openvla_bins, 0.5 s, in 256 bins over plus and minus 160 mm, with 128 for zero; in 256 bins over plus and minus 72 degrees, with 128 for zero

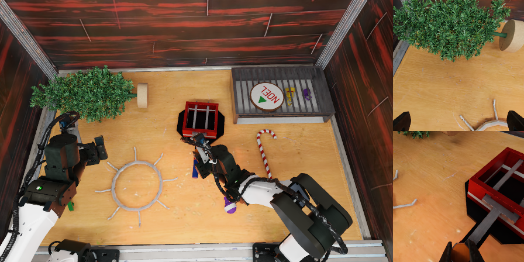R 3 73 912, -53 -34 78, 77 -57 28, 17. L -330 31 784, -14 -45 88, 98 -16 7, 91. Camera 924, -2 -46 -89

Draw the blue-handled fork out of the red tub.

137 112 91 129 127 128 0 128 128 128 128 128 128 255
